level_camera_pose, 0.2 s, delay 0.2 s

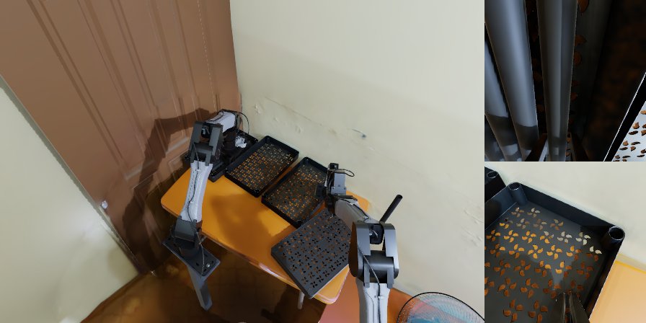R 347 868 691, 15 63 76, 98 0 -20, 7. L -62 891 864, -4 100 -6, 77 -1 -63, 22. Camera 908, 0 72 70, 100 0 0
R587717423515563576598500480007 L485723466496600494577499437022

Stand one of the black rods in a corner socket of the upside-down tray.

R586718422515566574598500480007 L484723465496600493577499436022
